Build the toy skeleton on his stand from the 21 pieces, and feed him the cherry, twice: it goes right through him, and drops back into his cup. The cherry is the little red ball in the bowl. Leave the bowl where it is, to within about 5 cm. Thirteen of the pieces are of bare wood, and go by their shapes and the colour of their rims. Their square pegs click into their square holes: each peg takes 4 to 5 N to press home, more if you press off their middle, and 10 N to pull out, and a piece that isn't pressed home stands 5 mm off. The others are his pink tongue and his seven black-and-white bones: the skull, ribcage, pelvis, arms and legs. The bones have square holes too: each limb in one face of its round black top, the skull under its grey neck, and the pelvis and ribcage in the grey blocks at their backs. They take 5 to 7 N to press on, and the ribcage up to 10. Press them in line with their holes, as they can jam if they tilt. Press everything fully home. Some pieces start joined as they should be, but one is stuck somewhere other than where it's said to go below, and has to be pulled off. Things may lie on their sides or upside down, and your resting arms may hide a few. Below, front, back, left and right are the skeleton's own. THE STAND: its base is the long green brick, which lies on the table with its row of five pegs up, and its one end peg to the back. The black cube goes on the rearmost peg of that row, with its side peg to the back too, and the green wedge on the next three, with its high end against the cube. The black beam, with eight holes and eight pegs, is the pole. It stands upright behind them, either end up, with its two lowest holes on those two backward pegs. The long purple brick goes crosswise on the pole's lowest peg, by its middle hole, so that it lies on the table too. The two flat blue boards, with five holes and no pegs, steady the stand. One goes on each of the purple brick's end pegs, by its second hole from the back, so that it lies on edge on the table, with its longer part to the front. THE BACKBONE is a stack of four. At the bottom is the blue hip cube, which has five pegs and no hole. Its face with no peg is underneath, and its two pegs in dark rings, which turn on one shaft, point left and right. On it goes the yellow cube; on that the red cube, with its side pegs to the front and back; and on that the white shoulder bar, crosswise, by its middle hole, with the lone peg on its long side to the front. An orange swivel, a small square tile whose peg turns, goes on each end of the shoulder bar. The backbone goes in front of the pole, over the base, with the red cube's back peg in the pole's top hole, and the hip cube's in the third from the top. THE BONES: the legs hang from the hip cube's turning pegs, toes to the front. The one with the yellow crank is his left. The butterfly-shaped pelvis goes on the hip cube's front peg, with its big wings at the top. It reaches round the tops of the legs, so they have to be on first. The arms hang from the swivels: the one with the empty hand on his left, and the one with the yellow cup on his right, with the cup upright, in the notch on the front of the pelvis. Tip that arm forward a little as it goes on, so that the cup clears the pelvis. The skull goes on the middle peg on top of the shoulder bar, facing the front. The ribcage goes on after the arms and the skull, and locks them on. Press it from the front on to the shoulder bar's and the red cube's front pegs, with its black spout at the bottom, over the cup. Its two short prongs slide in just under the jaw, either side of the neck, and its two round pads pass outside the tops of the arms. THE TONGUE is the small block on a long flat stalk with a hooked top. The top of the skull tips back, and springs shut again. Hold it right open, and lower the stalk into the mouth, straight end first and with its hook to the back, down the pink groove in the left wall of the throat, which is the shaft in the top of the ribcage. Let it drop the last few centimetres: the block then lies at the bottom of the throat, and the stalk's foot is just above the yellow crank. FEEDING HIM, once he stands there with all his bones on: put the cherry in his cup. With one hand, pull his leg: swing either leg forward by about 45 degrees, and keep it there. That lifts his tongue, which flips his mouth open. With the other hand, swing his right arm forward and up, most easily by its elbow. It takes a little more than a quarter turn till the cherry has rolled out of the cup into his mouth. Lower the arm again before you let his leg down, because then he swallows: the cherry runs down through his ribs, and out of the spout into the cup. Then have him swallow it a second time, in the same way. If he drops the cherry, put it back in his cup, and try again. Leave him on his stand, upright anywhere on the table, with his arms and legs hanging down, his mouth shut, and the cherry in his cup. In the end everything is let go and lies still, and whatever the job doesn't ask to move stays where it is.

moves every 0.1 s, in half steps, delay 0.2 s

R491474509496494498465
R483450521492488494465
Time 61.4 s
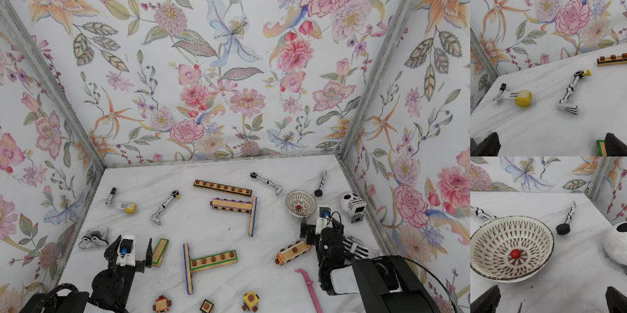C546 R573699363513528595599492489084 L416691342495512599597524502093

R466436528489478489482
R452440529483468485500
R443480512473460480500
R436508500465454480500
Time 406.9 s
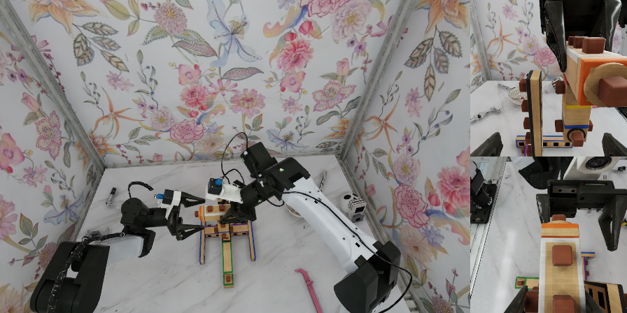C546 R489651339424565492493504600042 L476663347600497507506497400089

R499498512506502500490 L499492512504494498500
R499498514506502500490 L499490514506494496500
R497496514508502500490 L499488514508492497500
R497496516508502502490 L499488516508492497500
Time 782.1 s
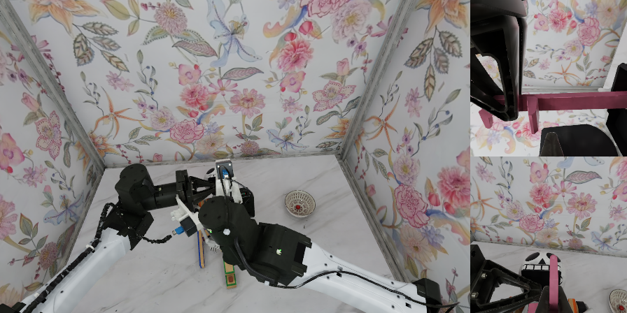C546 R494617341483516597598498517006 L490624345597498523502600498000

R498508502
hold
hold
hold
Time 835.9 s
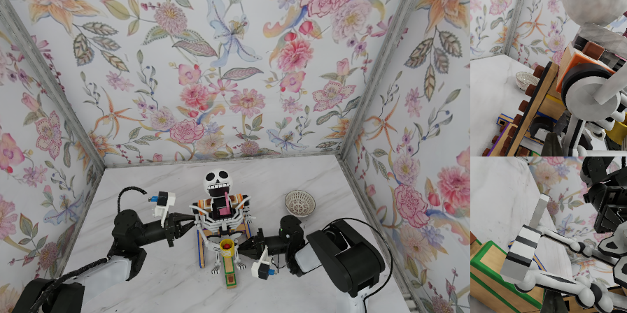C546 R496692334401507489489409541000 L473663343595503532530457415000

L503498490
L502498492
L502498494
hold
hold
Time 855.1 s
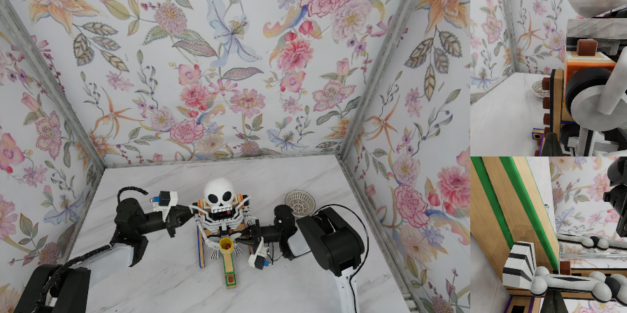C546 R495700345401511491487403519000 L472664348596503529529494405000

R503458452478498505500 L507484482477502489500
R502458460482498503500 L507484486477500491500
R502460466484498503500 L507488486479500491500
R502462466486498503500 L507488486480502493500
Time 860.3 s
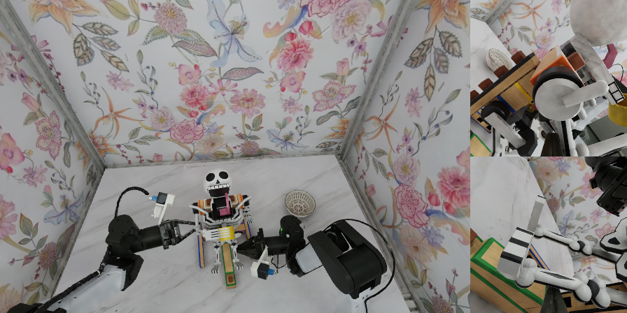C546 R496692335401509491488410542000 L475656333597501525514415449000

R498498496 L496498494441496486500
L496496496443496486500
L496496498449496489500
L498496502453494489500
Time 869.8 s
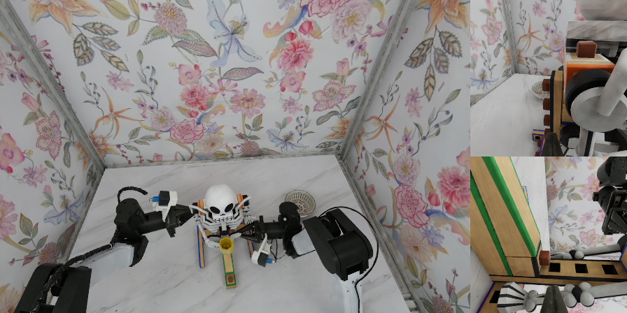C546 R497695350401509493490401505000 L473662350596501529529498404000

R506502528
R506502528
R506504526
R506506526
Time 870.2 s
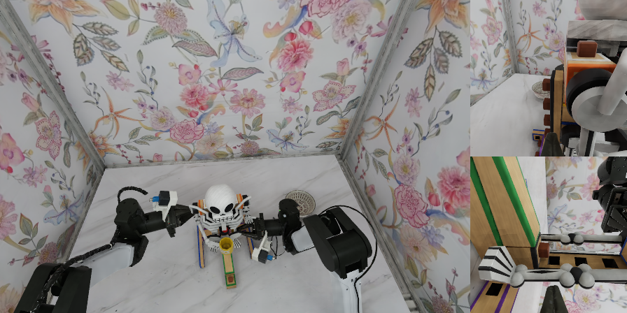C546 R497694353401509493491400503000 L473662350596501529529498404000

R507508522
R507508516
R505508510
R505508508
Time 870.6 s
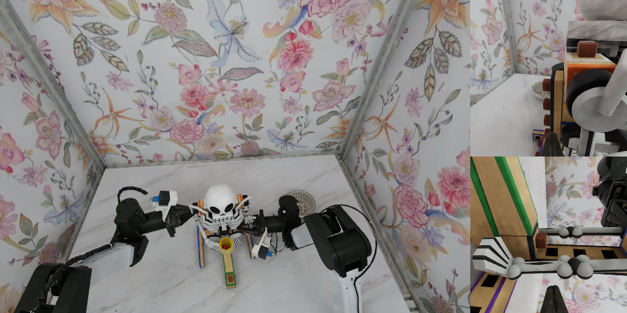C546 R497694355401509493490401504000 L473662350596501529529498404000

R505506510
R505506510
R505506510
R505506510
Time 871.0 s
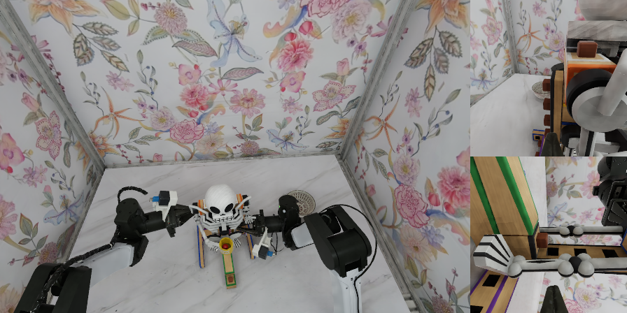C546 R498694355401509492490401504000 L473662350596501529529498404000

R505506510
R503506508
R502504506
R502504506
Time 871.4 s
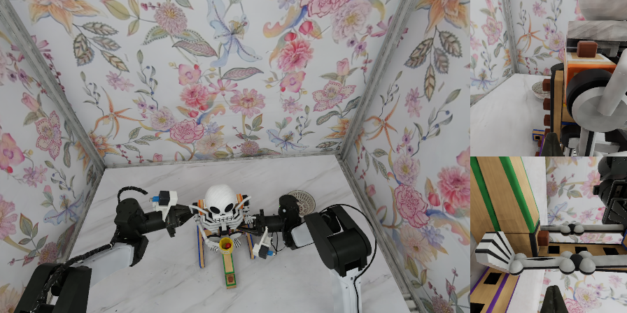C546 R498694356401509493490401504000 L473662350596501529529498404000

R502504506
R502504506
R502504506
R502502502
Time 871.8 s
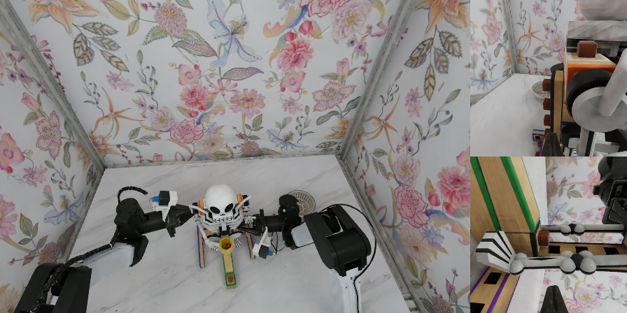C546 R498695356401509492490401504000 L473662350596501529529498404000

hold
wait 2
R532498504498508498500 L472500496498496498500
R562496506496516498500 L446498491498490498500
R584488503492524496540 L423500483500488500500
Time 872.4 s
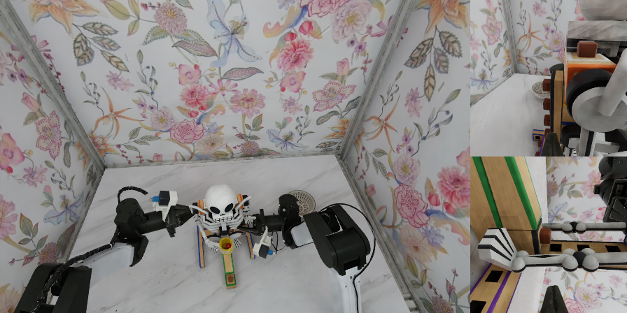C546 R498695357401510493490401504000 L472662350596501529529498404000

R587476493490528495540 L414498471500488500500
R565466490494524496525 L430494466502494500500
R551464487498520498500 L444496462502496500540
R541468487502516498500 L456502463500498500540
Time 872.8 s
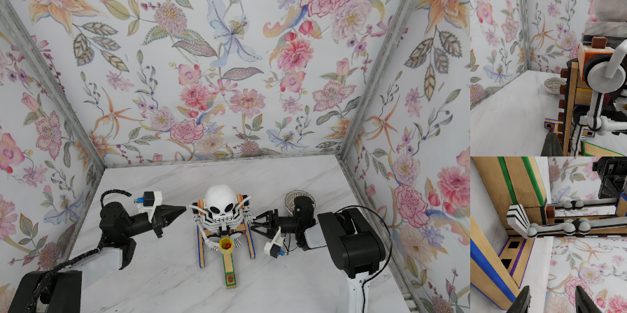C546 R513694358401511506489401511040 L458661351592501540540498408000

R535472486502514498500 L462504464500498500524
R531472488504512500500 L468500468500498500500
R525476490504510500500 L476500470500498500500
R519482489502508500500 L484502473
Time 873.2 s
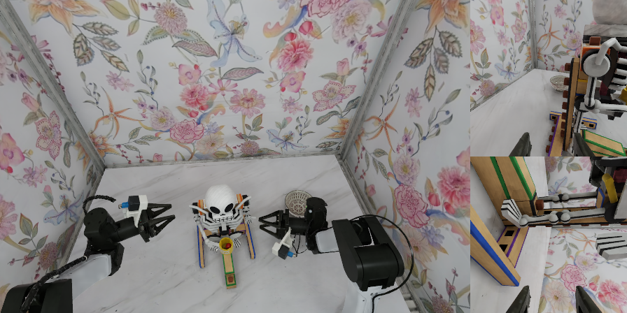C546 R520689356402511513490401510040 L450661348590501544544498410039

R513478491504506500500 L488504475498500500500
R508474493506504500500 L487506477498498500500
R508474493506504500500 L485506477
R508476493506506500500 L486506475498498498500
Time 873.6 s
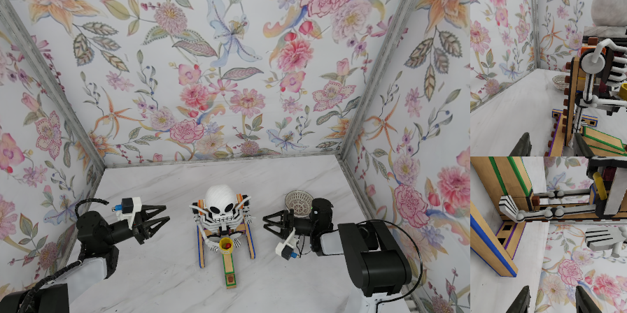C546 R522687356402511516490401508040 L448661347589501546546499411039

R509478491506506500500 L487508477
R505482490504504500500 L493506478
R504484494 L497502480
R502488494 L501502482
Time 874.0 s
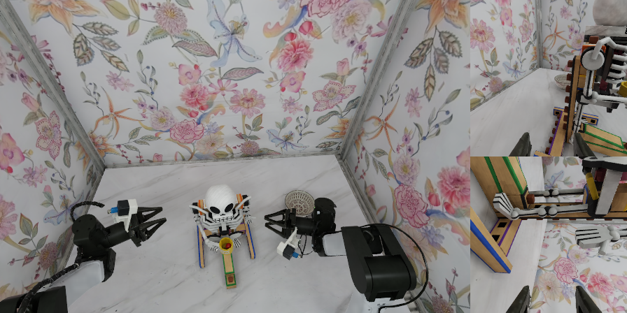C546 R523685356402510517491401506040 L446661346588501547547498412039

R502490494 L501504482
R502490494 L501504482
R502490494 L501504482
R502490494 L501504482
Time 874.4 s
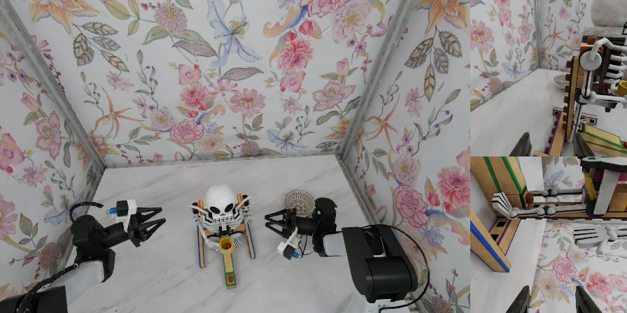C546 R523685356402510517491401506040 L446661346589500546546498411039

R500490496 L501504482
R500494498 L501504482
L501502486
L500500492
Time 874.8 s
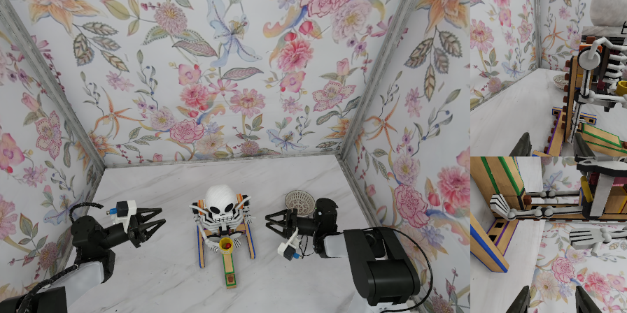C546 R523683355402510517491401505040 L446661344589501546546497411039

hold
hold
hold
hold
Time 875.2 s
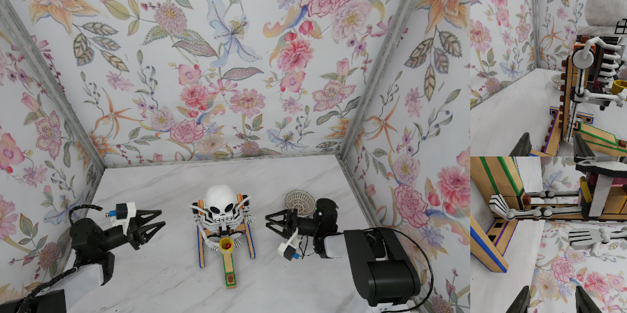C546 R523684355402510518491401505040 L446661344589500546546498411039

hold
hold
hold
hold
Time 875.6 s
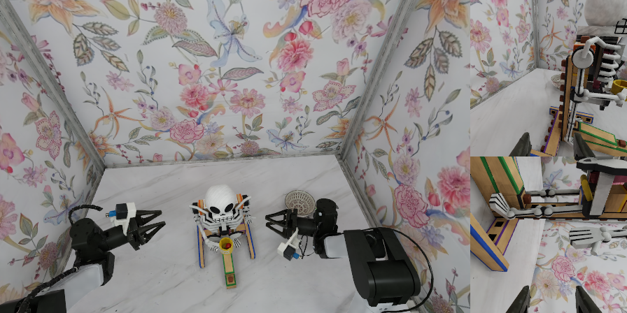C546 R523684355402510519491401506040 L446661344589500546546498411039

hold
hold
hold
hold
